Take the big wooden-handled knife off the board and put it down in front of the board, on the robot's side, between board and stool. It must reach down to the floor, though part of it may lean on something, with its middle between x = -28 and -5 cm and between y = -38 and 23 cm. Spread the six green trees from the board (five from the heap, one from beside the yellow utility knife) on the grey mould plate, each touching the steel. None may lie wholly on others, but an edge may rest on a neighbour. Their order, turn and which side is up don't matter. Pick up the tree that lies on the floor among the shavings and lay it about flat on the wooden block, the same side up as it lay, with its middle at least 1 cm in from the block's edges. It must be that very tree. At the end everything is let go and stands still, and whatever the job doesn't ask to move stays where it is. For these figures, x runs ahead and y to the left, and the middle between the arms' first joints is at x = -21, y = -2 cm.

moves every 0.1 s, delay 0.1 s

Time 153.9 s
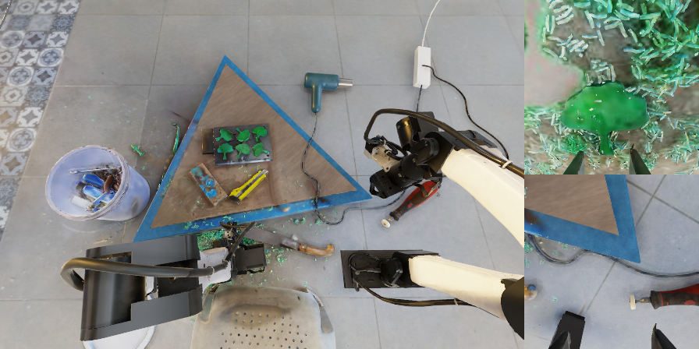C572 R583655290500600499590501543051 L478699239498600493600502500028

L499505500
L498504500
L494504500
L495504500
L494504500
L494504500
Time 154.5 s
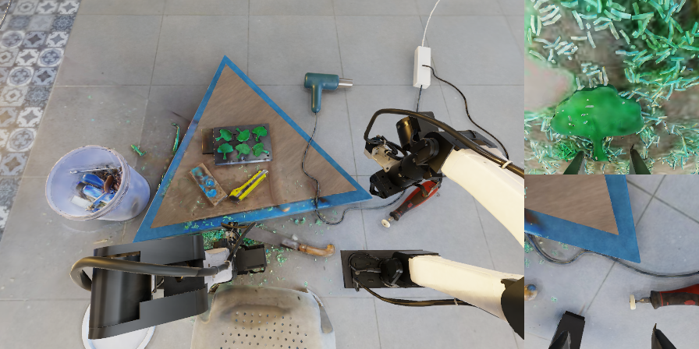C572 R583655290500600499590501543051 L479700239500600493600500500028

L496503500
L497501500
L498501500
L498501500
L498501499
L498501500500500501473
L498501500500500501473
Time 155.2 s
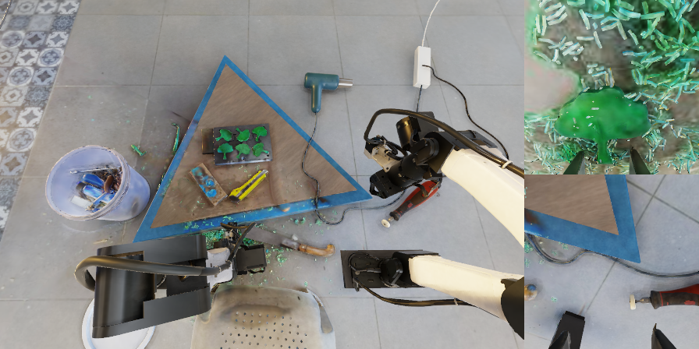C572 R583655290500600499590501543051 L479700239499600493600501500019

L496501500500500502491
L496501500500501502491
L496501500500500502491
L499494501500500500491
L501487502501500499491
L502475504
L508464507501501495491
